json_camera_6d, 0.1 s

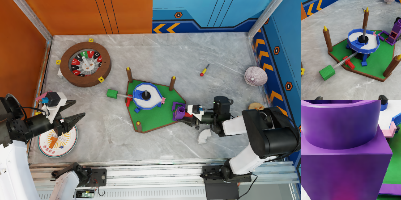R 137 73 818, -95 -5 29, 16 -92 36, 33. L -245 29 594, 70 -36 62, 63 72 -29, 54. Camera 837, 0 -36 -93
{"right": {"position": [0.137, 0.073, 0.818], "rotation": [-0.250, -0.389, -0.887, 0.162, -0.920, 0.358], "gripper": 0.033}, "left": {"position": [-0.245, 0.029, 0.594], "rotation": [0.336, -0.596, -0.729, 0.634, 0.715, -0.293], "gripper": 0.054}}

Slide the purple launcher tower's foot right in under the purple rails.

{"right": {"position": [0.136, 0.070, 0.818], "rotation": [-0.253, -0.395, -0.883, 0.224, -0.912, 0.343], "gripper": 0.029}, "left": {"position": [-0.245, 0.029, 0.594], "rotation": [0.336, -0.596, -0.729, 0.634, 0.716, -0.293], "gripper": 0.054}}
